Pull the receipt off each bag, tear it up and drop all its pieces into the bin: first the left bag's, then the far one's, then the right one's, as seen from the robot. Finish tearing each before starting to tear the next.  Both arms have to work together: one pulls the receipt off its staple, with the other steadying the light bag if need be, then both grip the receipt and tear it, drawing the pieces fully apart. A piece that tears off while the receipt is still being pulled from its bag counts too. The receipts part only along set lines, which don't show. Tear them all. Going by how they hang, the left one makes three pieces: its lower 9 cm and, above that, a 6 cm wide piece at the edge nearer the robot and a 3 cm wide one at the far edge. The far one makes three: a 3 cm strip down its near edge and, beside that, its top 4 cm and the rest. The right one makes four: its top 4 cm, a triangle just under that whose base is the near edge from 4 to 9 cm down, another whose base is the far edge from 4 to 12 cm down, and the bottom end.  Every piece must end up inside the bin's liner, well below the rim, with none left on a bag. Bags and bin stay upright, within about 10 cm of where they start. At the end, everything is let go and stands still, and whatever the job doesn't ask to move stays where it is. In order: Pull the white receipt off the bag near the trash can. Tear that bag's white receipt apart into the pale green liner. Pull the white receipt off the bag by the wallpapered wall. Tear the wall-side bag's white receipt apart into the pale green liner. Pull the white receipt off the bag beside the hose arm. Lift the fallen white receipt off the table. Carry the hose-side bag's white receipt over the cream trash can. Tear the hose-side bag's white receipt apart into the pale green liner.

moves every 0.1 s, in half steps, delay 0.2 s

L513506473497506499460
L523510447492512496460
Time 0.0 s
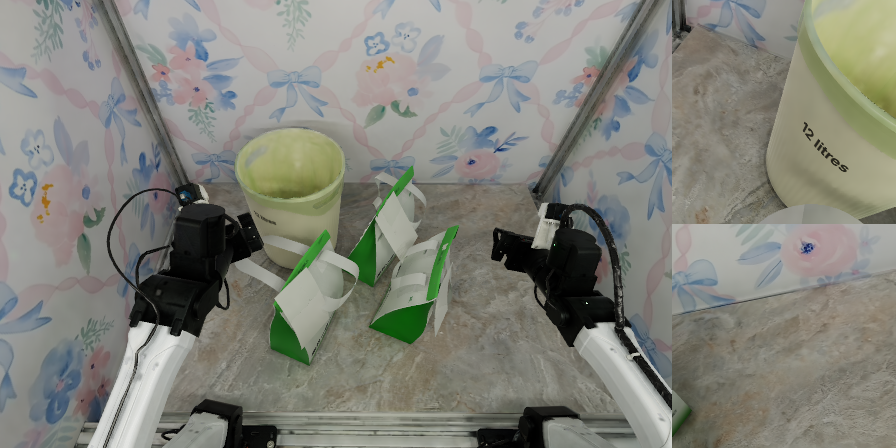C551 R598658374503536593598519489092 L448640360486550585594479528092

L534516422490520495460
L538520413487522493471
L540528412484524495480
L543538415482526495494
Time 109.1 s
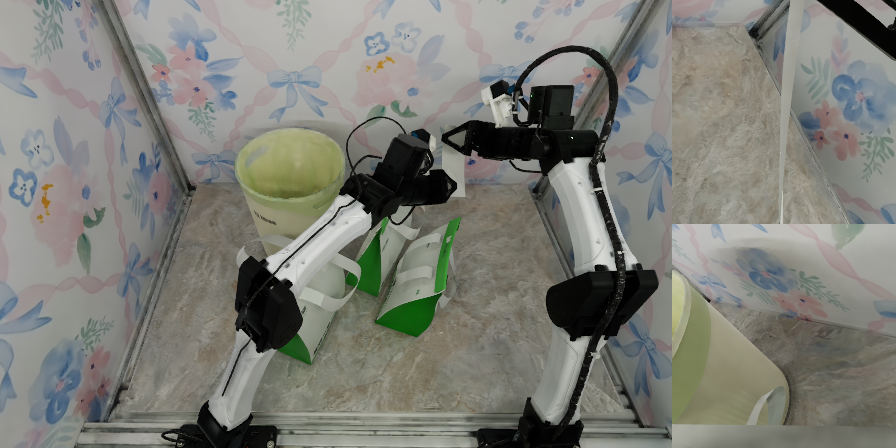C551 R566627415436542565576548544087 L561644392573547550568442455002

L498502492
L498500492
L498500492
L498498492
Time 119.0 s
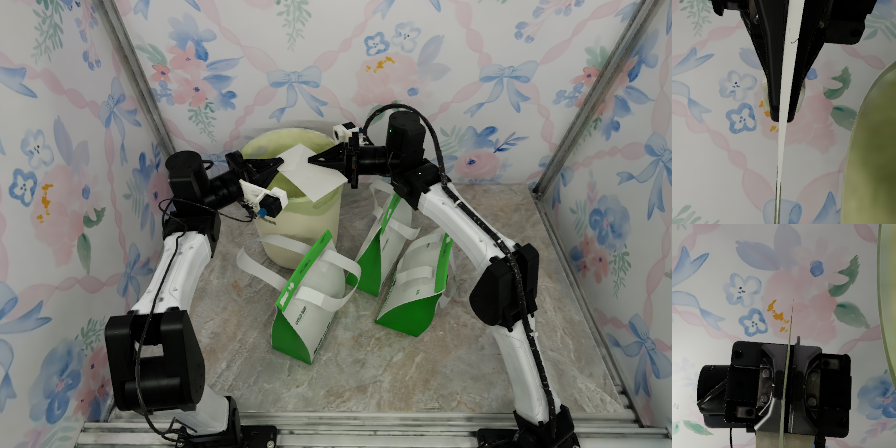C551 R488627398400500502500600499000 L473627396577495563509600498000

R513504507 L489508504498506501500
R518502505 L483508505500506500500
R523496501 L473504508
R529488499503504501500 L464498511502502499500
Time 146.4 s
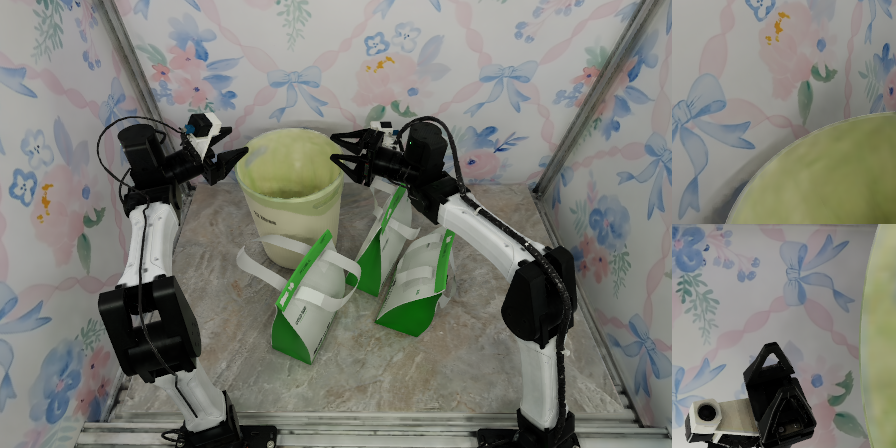C551 R501626408410498543498600501050 L449624408570503572566536434049

R531458478508502504500 L492482473
R531454478509502503500 L490482474
R533454477509502503500 L492480473501502502500
R531456478508502504500 L494478475
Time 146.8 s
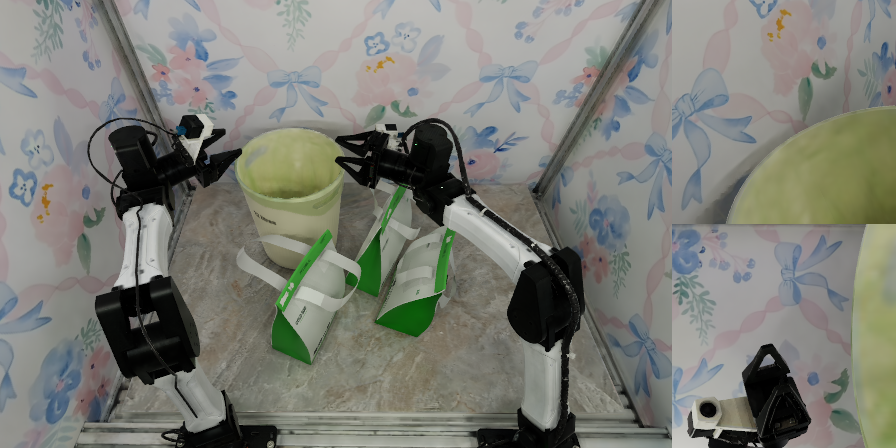C551 R504626407410499543499600500050 L446624407570503571566535434049

R525458480508502504500 L499476477
R519460481508502504500 L504474478504504501500
R517462482508500504500 L506472479507504502500
R517464482508500504500 L506470479507504502500
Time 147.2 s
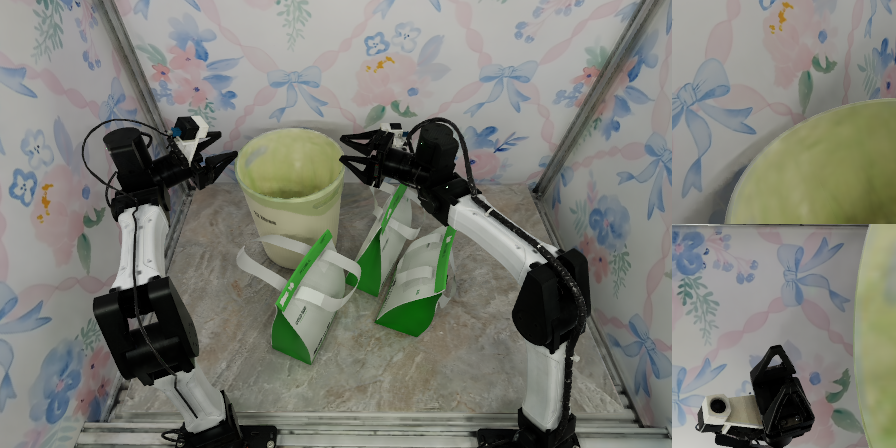C551 R506625407410499543499600500050 L444625406569505572567533433049

R517464482508500504500 L506470479507504502500
R514464485509502503500 L506470479507504502500
R510470491508502504500 L505472482507502502500
R503484497 L505480488
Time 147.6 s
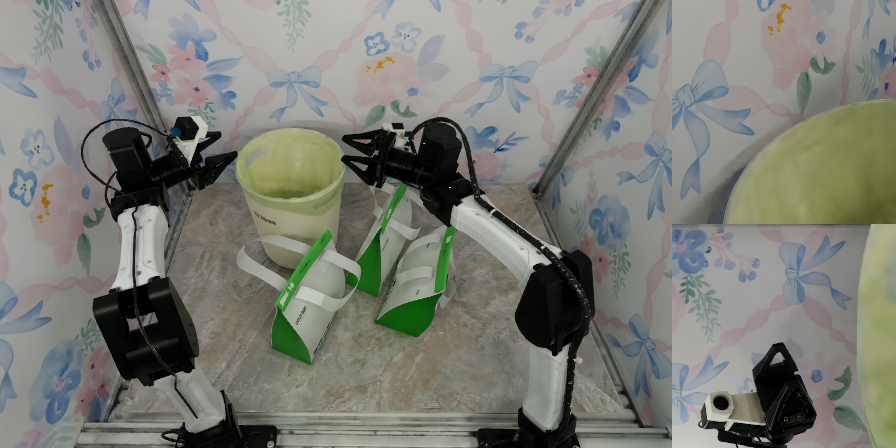C551 R507623405410497543498600502050 L445624405570504571566534433049

R501502502 L501492496
R498514507
R498512507 L497502505
R499508504 L497502505
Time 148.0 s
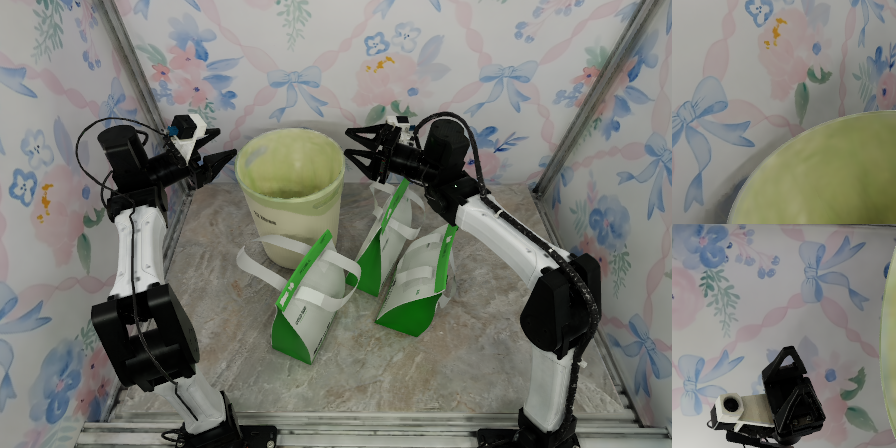C551 R508619404410495543496600505050 L445621403571503571565536433049

R499508504 L499502504
R499508503 L499504504
R499508503 L497506505
R499506503 L499506504
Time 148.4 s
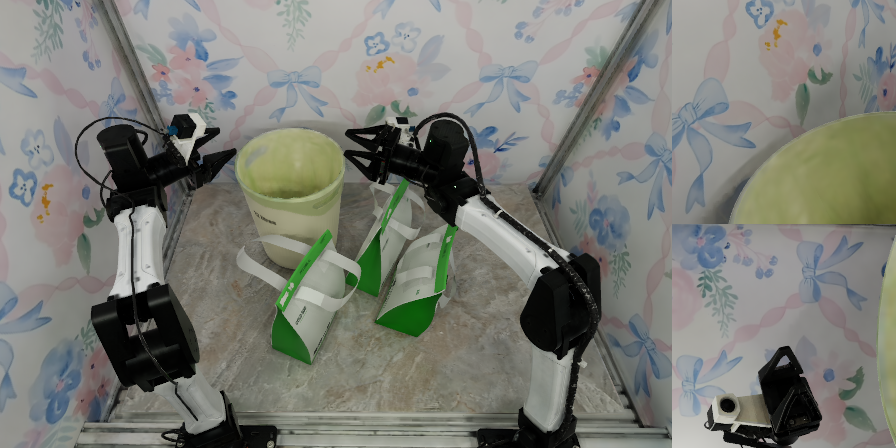C551 R508620404410495543497600504050 L445620403571503571565536433049

R499506503 L499506504
R499506503 L497506505
R499506503 L499506504
R499506503 L499506504
R499506503 L499506504
R499506503 L497506505
R499504503 L499506504
R499504503 L499506504
R499504503 L499504503
R499504503
R499504503
R499504503
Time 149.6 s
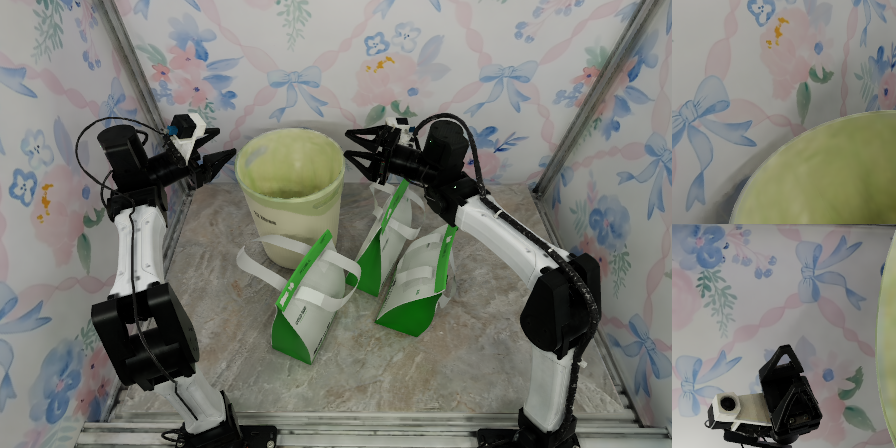C551 R508620404410495543497600504050 L445621404570503571566536434049

done
